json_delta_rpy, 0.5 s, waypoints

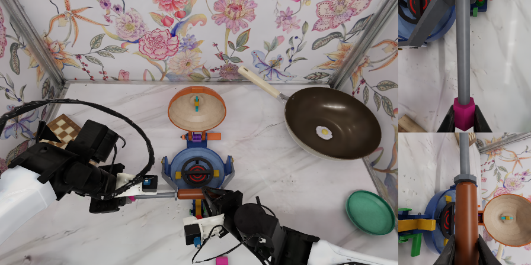R 223 -20 127, 70 60 -38, 47 1 88, 25. L 217 176 129, 12 -28 -95, -99 -4 -11, 22. Camera 8 8 696, 58 -1 -81, 0 -100 1

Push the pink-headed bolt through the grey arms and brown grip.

{"right": {"position": {"x": 0.0, "y": 0.2, "z": -0.9}, "rotation": {"roll": 0.5, "pitch": 0.3, "yaw": 0.4}, "grip": 0.00}, "left": {"position": {"x": 6.4, "y": -40.8, "z": 4.9}, "rotation": {"roll": -2.7, "pitch": -0.3, "yaw": 0.5}, "grip": 0.00}}
